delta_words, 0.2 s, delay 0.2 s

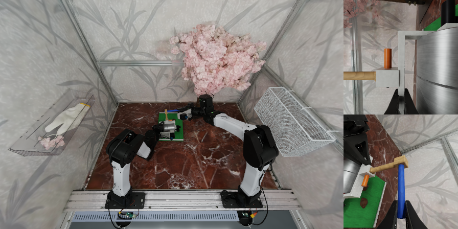R 43 571 511, -87 32 38, -9 -86 51, 10. L -66 683 488, 35 7 93, 1 100 -8, 8. Camera 797, 0 77 64, 100 0 0

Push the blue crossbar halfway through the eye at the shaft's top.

R left 6 near 2 ccw 1 close 10 L right 0 tipaway 0 close 8
